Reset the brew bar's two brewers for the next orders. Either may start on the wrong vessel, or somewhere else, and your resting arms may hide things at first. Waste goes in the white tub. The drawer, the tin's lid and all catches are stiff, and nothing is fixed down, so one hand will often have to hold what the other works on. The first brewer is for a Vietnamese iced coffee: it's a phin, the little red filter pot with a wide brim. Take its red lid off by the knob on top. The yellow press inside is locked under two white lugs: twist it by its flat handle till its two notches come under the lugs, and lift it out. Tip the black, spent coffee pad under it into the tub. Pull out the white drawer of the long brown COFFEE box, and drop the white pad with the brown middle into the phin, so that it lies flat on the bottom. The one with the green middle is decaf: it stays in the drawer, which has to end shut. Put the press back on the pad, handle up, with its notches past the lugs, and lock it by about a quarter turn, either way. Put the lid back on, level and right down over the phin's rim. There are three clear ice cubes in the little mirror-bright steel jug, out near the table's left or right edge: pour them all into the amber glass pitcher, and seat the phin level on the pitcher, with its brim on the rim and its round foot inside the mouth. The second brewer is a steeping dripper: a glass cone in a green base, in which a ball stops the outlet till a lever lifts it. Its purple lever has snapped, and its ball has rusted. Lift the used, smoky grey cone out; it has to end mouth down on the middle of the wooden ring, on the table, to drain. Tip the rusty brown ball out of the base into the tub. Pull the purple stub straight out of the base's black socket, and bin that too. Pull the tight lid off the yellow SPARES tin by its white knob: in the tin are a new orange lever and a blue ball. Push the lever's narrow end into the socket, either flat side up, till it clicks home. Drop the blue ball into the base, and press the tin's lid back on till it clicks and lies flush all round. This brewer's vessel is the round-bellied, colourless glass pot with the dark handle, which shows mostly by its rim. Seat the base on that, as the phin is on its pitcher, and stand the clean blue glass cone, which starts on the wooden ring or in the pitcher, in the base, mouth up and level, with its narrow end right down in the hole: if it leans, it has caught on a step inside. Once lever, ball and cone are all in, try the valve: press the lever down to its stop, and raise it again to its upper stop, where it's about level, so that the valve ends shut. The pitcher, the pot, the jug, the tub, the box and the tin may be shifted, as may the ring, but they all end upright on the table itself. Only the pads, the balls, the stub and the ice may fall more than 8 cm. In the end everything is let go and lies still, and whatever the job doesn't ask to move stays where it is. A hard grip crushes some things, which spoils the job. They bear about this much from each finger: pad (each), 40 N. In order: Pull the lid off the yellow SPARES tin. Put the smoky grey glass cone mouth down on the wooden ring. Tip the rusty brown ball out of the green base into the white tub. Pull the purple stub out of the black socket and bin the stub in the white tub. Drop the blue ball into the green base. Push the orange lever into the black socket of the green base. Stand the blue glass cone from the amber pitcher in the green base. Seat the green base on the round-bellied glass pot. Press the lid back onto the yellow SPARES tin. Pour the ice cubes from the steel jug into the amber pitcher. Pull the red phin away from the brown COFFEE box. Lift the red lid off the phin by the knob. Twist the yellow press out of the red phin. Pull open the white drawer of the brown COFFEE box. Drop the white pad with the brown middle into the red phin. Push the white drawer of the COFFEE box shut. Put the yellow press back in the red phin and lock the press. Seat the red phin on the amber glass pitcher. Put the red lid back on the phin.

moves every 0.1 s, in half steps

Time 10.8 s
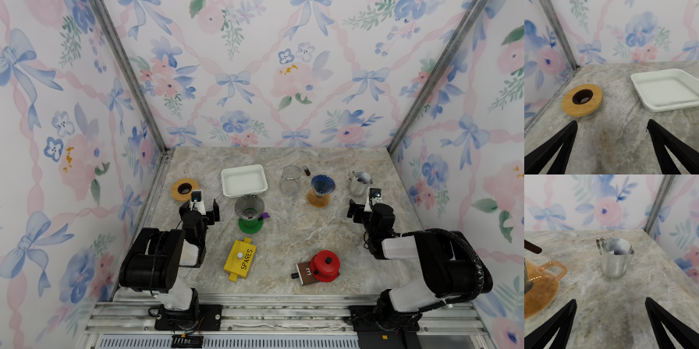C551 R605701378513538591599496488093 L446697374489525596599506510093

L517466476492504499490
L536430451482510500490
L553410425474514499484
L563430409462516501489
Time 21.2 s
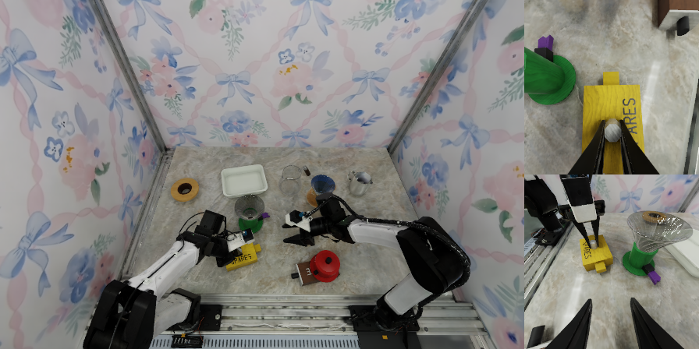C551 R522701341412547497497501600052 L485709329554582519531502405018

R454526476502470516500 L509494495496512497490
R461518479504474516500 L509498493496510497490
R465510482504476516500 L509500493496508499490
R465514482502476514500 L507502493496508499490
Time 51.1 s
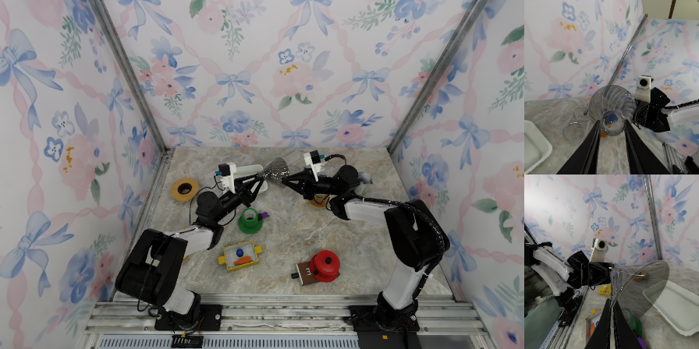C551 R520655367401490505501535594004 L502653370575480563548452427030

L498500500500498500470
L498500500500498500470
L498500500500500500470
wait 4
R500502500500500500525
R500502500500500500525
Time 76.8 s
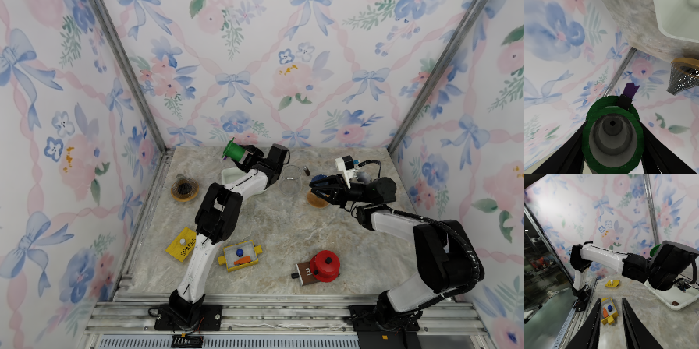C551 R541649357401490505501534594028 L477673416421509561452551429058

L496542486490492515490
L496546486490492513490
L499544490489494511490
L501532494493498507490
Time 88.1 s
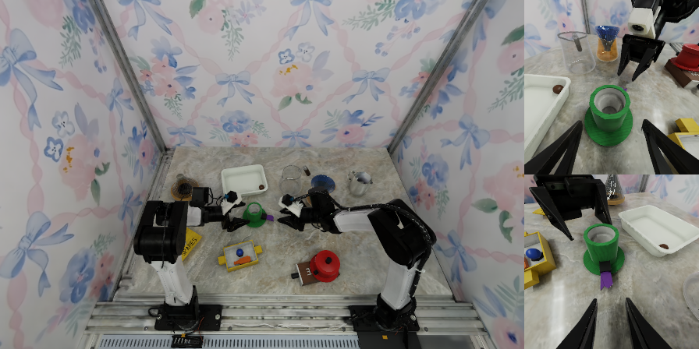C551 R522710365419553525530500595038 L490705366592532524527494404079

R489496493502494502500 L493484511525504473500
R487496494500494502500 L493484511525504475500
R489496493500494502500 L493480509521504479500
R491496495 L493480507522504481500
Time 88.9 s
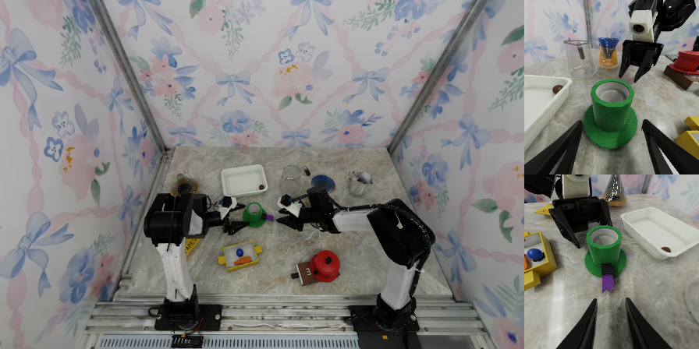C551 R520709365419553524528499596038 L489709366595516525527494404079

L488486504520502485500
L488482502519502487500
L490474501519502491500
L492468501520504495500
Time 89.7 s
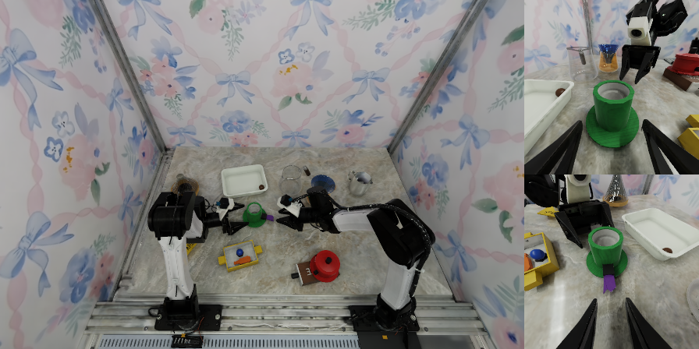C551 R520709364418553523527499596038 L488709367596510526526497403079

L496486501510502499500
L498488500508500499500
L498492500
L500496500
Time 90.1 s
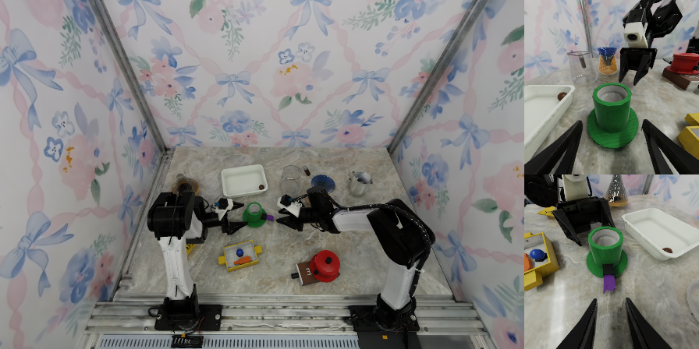C551 R520709364418553523527499596038 L488708366596508525525501403079

L500498502
hold
hold
hold
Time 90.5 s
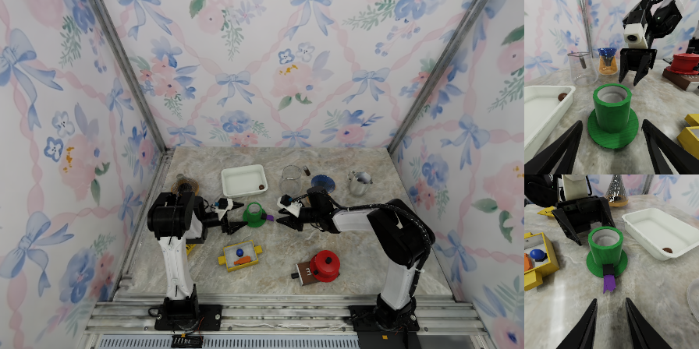C551 R520709364418553523527499596038 L488707366596508525525501403079

R486510500500498500500 L517502506
R472520502 L532504510
R470520500 L534506510
R470516504502498502500 L536510511
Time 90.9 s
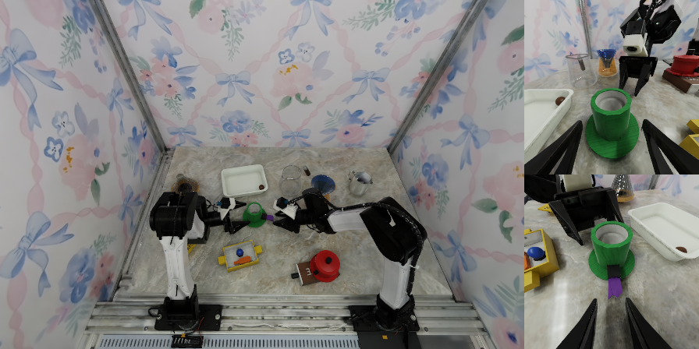C551 R516713363418554520524501597038 L491706367597507525525501403079

R475506511 L532512516
R476500519506502503500 L527512519
R482500514504504503500 L525510519
R484500514504504501500 L523510519
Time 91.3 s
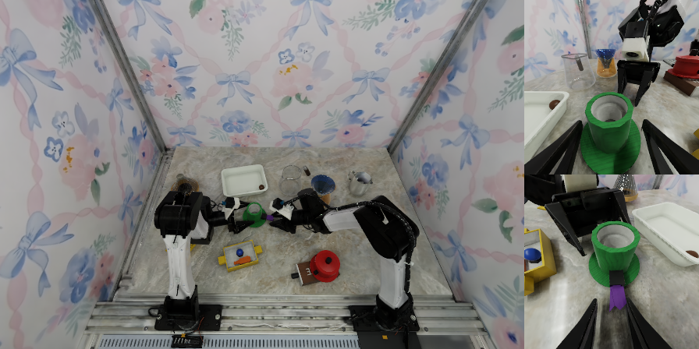C551 R513715363418554518522501597038 L495707367597507524525500403079

R486502514504504501500 L520512518
R484502516504506501500 L522512517
R484504514504506501500 L522512517
R490502513504506501500 L518510516
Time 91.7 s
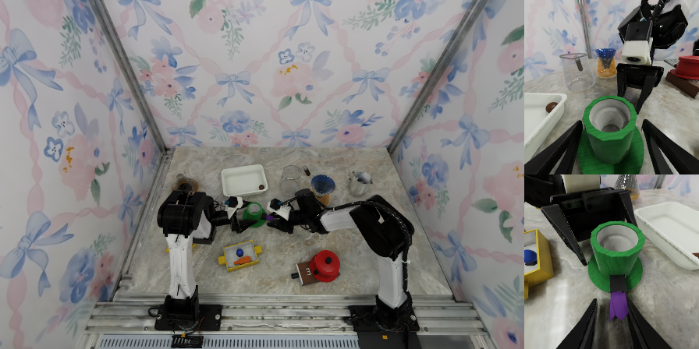C551 R511716364417554518522501598038 L497707368597507525525500403079

R494498513504506501500 L512510515
R498494514504506501500 L508510513
R498494514504506501500 L506510511
R500494514504506501500 L506510511
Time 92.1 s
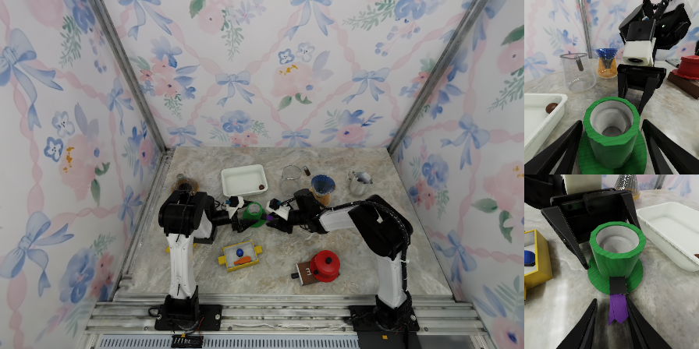C551 R510716364417553518522501598038 L498708369596508525526500403079

R500496512504506501500 L505508507
R501496510504506499500 L505504505
R501498506 L503502504
R500500502502502500462 L500500502502500500460
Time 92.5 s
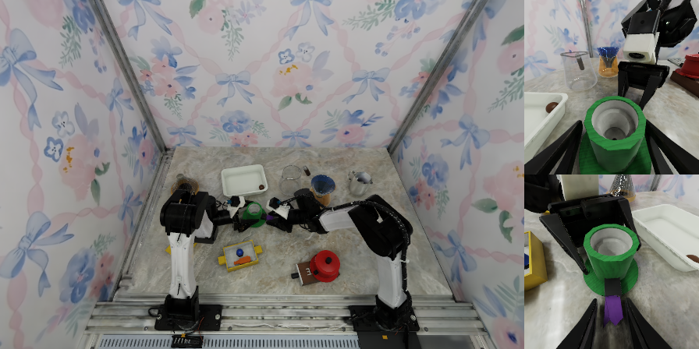C551 R510716366418553521524499597029 L498708370596508526526500404071

R500500500500502500462 L500500500500500500460
R500500498500500500481 L500500498500500500460
R499500496500500500481 L500500498500500500460
R499500496500498500481 L500500498500500500460
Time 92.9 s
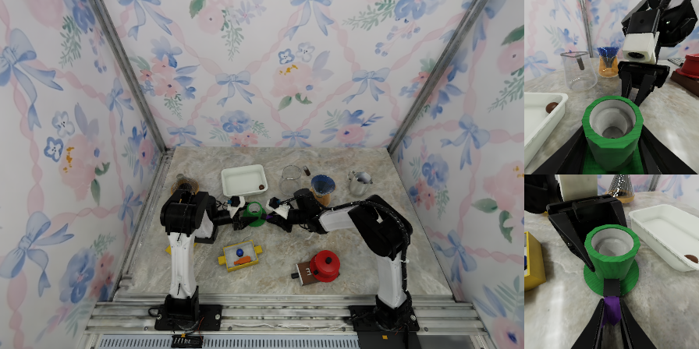C551 R510716366418553522525499597020 L498708370596508526526500404058

L500500498500500500460
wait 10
R515500494498504500490
R529502488498508500490
R540502485498512500490
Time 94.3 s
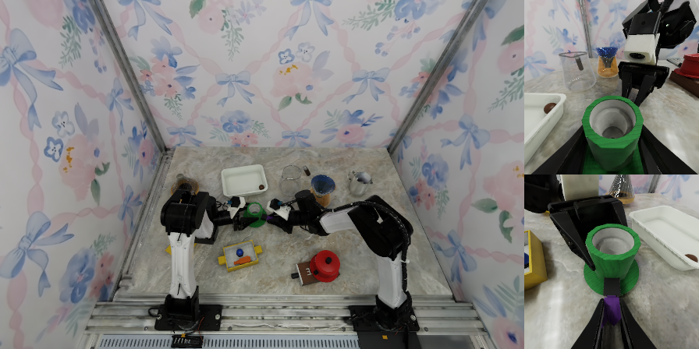C551 R511716364417552523525498597020 L499708369597508525525500403058

R549500486496516499490 L497500504
R545500490496520499490 L495500509
R542500499496522497490 L488500516500494502490
R529498502496522499490 L490500515500494502490
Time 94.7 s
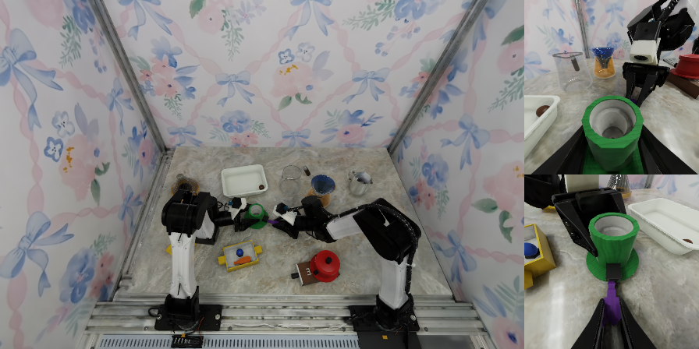C551 R517718361419553526530500595020 L500708368597508524524500403058

R520490512500524500490 L491500511
R514484516502524500490 L499500504
R512482515502524500490
R510482515504518499490
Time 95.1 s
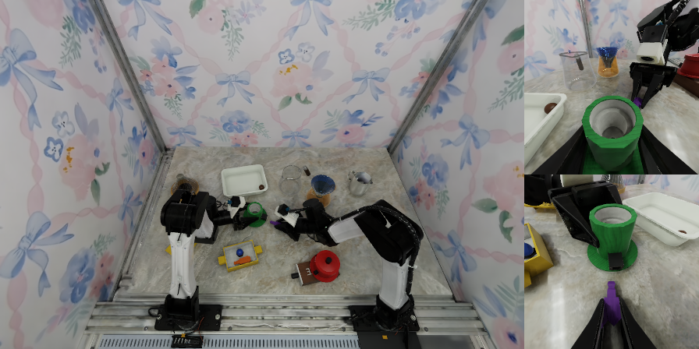C551 R518718360421554530536501593020 L499708369596508526526500403058

R512484515504512501490
R512484517504502501490
R514482518504494501490
R514484516504486501490
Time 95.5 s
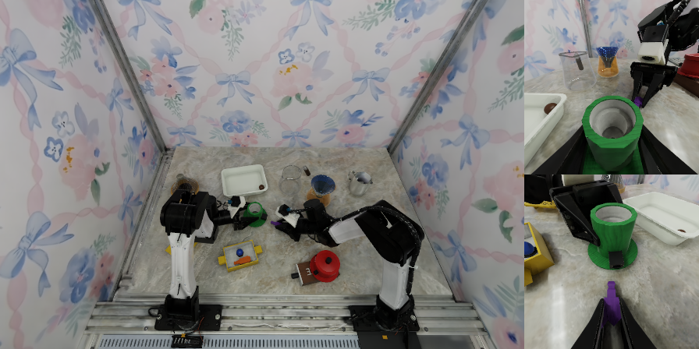C551 R520718360421553529535501594020 L499708370596508526526500403058

R514484516504482499490
R514482512504482499490
R513486506502484500490
R516488502500490500490
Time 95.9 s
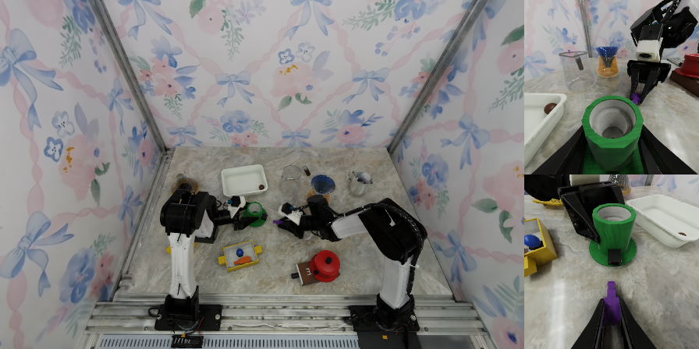C551 R522718361419553523528500596020 L499708370596508525526500403058

R518486502500498500490
R519482504502502502490
R520480501502506502490
R519480504502506502490
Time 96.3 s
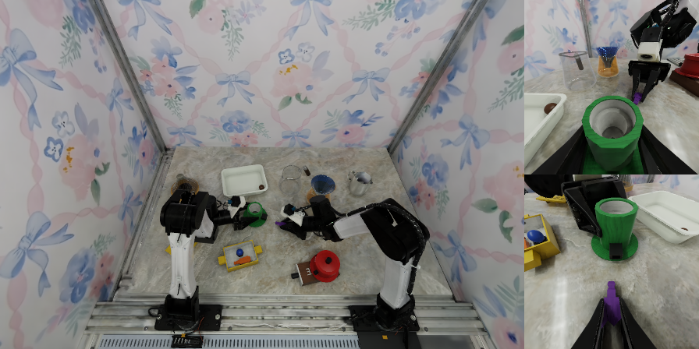C551 R524718359419554522527501596020 L499708370596508525526500403058

R513478508504506501490
R508478513504504501490
R508480511504504501490
R508480511504504501490
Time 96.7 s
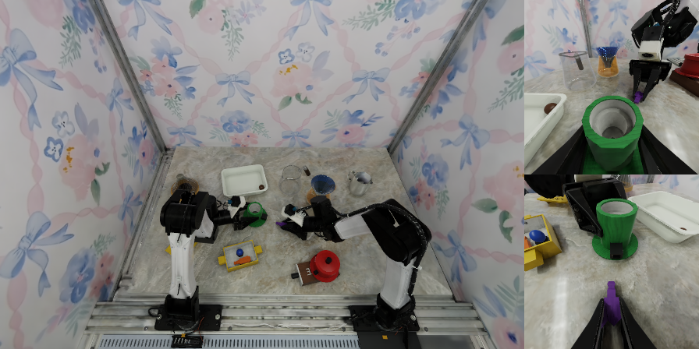C551 R524717359419554523527501596020 L499708370596508525526500403058

R508482511504504501490
R508484511
R505494505
R504500501
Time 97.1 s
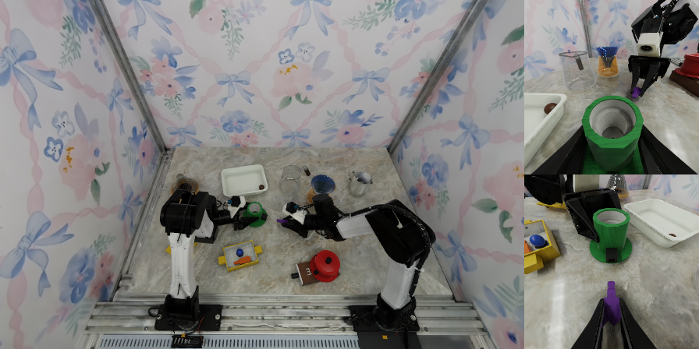C551 R525715361418552525528499596020 L499708370596508525526500403058

R502504500
R502504500
hold
hold
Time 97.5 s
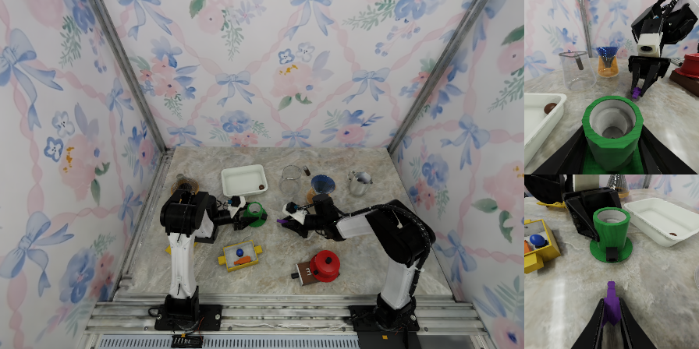C551 R525715361419553524528499596020 L499708370596508525526500403058

hold
hold
R496470503500502500490
R491438505
R470406518500508502490
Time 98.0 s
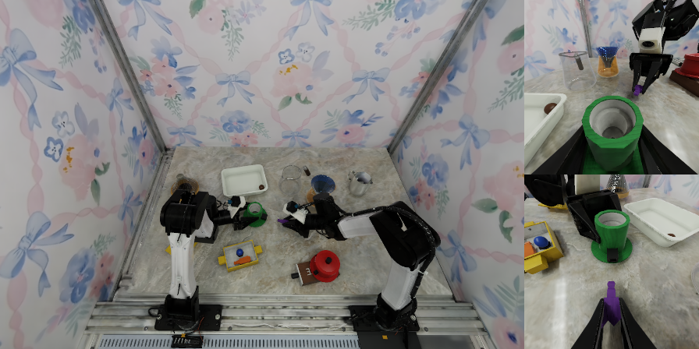C551 R525711361419553525529499596020 L499708370596508525526500403058

R448386531503512504490
R429386540500516502490
R422396536496518501490
R421410547492524499490
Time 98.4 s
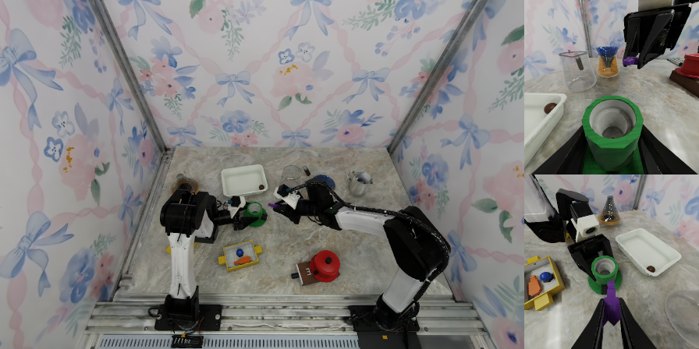C551 R514692367419550531534496594020 L499708369596508526526500403058

R421418557492528499490
R426444564492530499490
R432480569490530497490
R442512566487528496490
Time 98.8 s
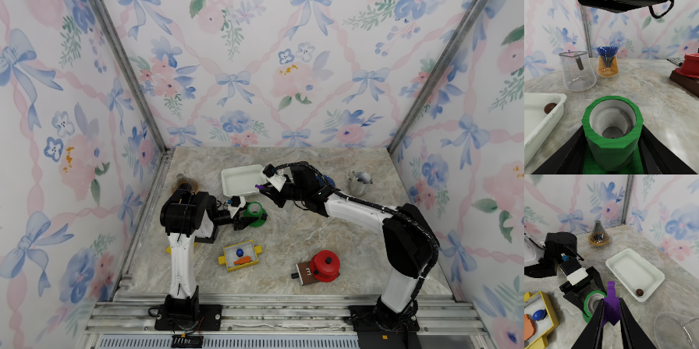C551 R502678376422548541545496589020 L499708369596508526526500403058

R449526573489528495490
R450518581494526499490
R452512583496526503490
R459522584498524502490
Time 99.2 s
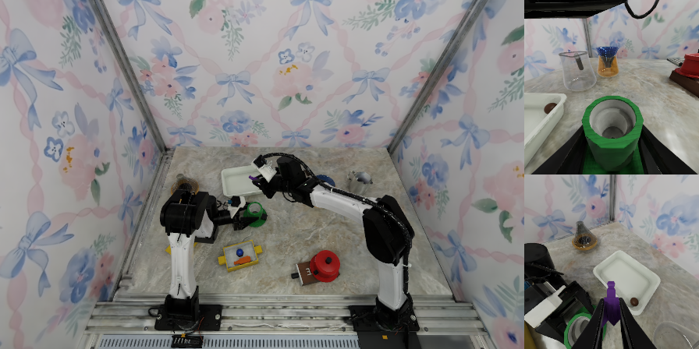C551 R496681388428550548555498584020 L499708369596508526526500403058

R464536583498524502490
R468542581498522502490
R476556578498520502490
R482562577498518502490
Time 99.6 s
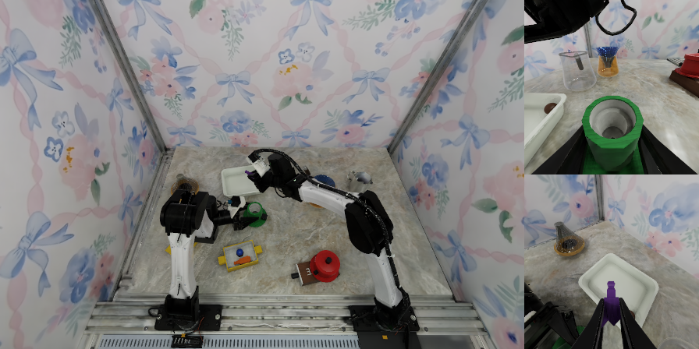C551 R492687399432551553562499579020 L499708369596508526526500403058

R485560571501518504490
R492544560503514504490
R493534553505514505490
R489518552507512507490
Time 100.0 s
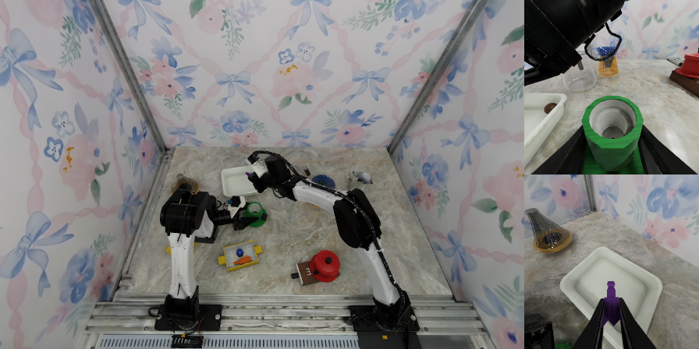C551 R492697405436554555566500575020 L499708369596508526526500403058

R485514552509510509490
R486516546507510509490
R489518542507508507490
R491516538507508507490
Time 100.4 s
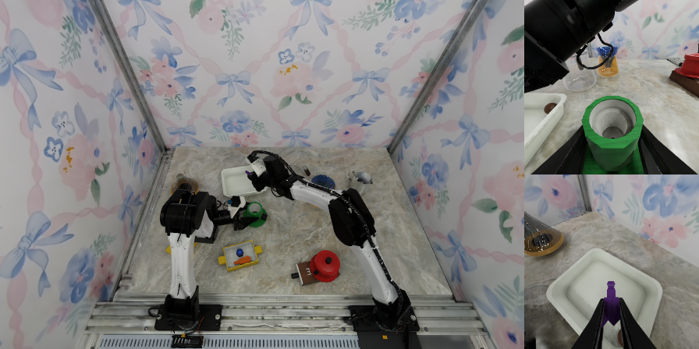C551 R491700409438553557568500574020 L499708369596508526526500403058

R491510536507508507490
R490508534507508507490
R488508534507508507490
R490508534507506507490
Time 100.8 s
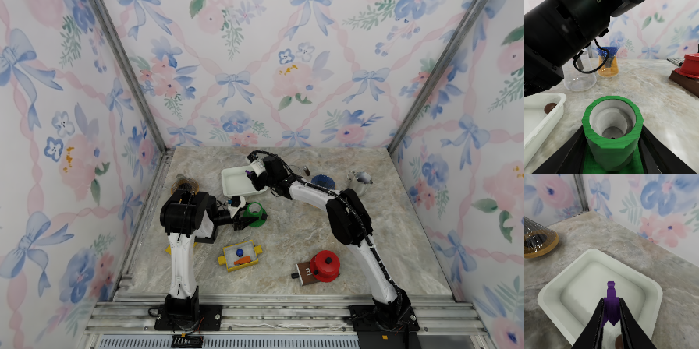C551 R490702411438553559569500573020 L499708369596508526526500403058

R492508529507506507490
R493504525507506507490
R491500521507506507490
R490498519507504507490
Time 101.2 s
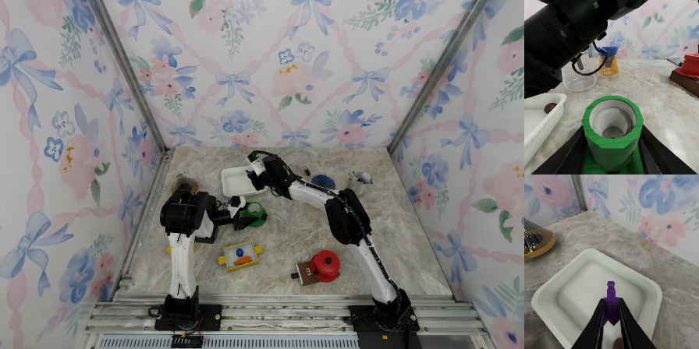C551 R491703412439552559569500572020 L499708369596508526526500403058

R490500519507504505490
R490500519507504505490
R492502515505504505490
R495500509
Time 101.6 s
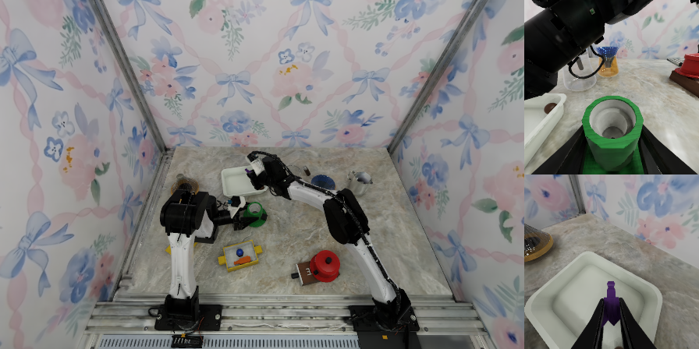C551 R490703414439550561570500571020 L499708369596508526526500403058

R497496504
R496494503
R496494501
hold
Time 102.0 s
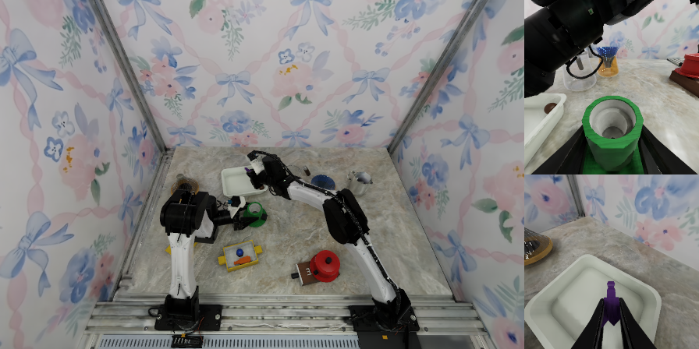C551 R490702415438549562571500570020 L499708369596508526526500403058

hold
R500504498
R502504498
R502504498
R500504498
R500504498
R502504498500498498521
R502504500500500498521
R500504498500500498518
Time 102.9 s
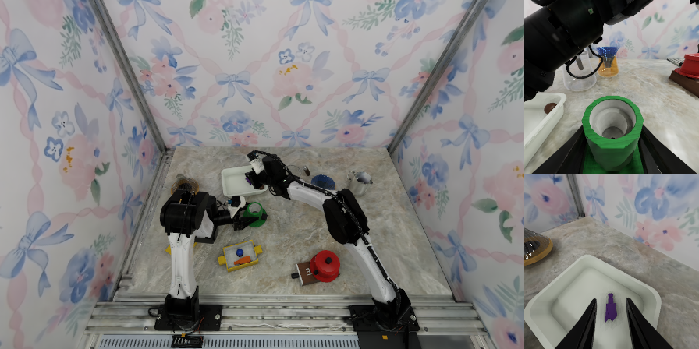C551 R490702415438548562571500570039 L499708369596508526526500403058

R500504498
R502504500
R502504500
R502504500
R502504500
R502484500
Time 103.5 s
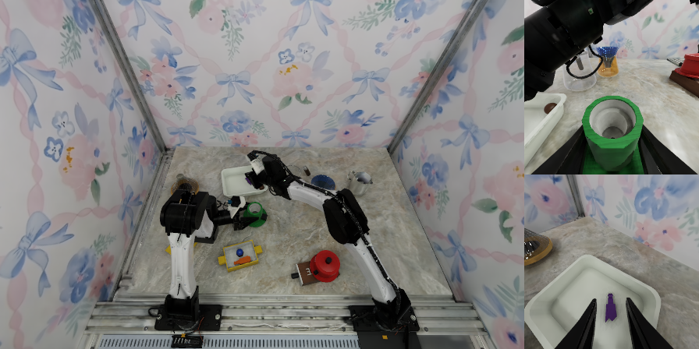C551 R490702415439549562571500570040 L499708369596508526526500403058

R502464498
R516434470494502497500
R533404441491508495500
R549378413489512495500
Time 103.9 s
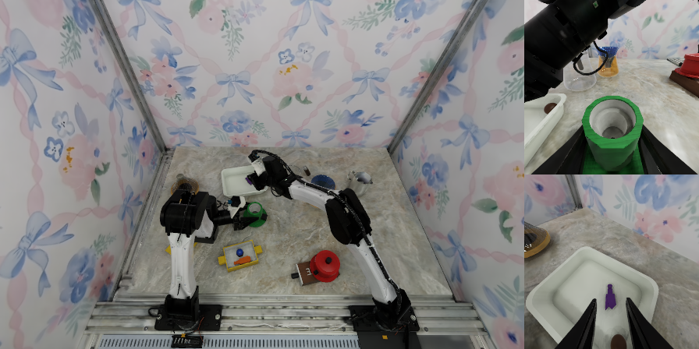C551 R494702411443556560573500569040 L499708369596508526526500403058

R535374431496510501500
R529366426496510503500
R530406421492512501500
R544448405483514494500
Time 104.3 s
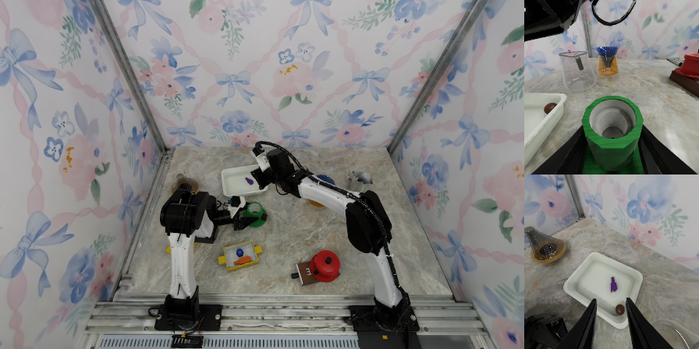C551 R498685401446557562576501565040 L499708369596508526526500403058

R544456402481514492500
R540454402483516494500
R537454400485516494500
R537460398483518494500
